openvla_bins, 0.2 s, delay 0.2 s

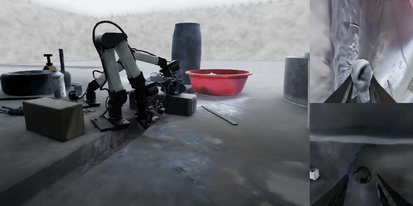R -41 114 1129, 21 93 31, -36 36 -86, 59. L 156 -77 1521, 45 87 22, 86 -36 -36, 30. Camera 394, -1 -97 -23

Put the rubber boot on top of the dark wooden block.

128 129 128 128 128 128 159 128 128 128 128 128 128 0
